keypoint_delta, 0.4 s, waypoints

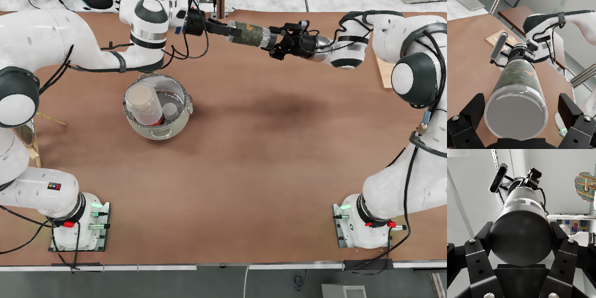R 147 786 734, -94 -34 -7, -33 93 -15, 66. L 44 744 724, 94 33 8, 27 -58 -77, 88. Camera 1148, 0 92 39, 100 0 0

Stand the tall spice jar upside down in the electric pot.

R500500500487537494513463506 L504503504501501495498505503
